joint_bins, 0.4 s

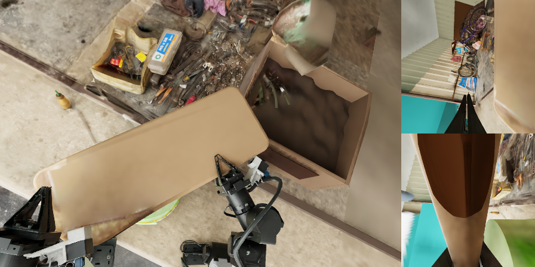R joints -7 39 40 2 -37 88, 277 -151 354, 86 50 5, 8 -4 -100, 18. L joints 64 27 65 -39 73 77, 172 206 435, 99 -15 0, -3 -22 -98, 0. Camera 144 20 908, 33 -21 -92, 1 -98 22

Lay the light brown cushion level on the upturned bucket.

154 117 93 157 122 134 0 128 128 128 128 128 128 0
